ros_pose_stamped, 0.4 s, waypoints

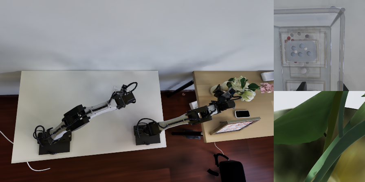R 274 -931 115, 88 -46 -12, -47 -88 -2, 79. L 228 -112 42, 33 -7 -94, -36 -93 -5, 37. Camera 4 -6 1158, 24 -21 -95, -8 -98 19
right_pose: {position: {x: 0.2744, y: -0.9311, z: 0.1151}, orientation: {x: 0.725, y: -0.187, z: 0.646, w: 0.152}}
right_gripper: {position: 0.0790}
left_pose: {position: {x: 0.2277, y: -0.1115, z: 0.0415}, orientation: {x: 0.968, y: -0.184, z: 0.170, w: 0.006}}
left_gripper: {position: 0.0372}

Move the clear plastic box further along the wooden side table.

right_pose: {position: {x: 0.2600, y: -0.9220, z: 0.1170}, orientation: {x: 0.719, y: -0.201, z: 0.644, w: 0.169}}
right_gripper: {position: 0.0935}
left_pose: {position: {x: 0.2326, y: -0.1230, z: 0.0776}, orientation: {x: 0.966, y: -0.180, z: 0.182, w: 0.028}}
left_gripper: {position: 0.0496}
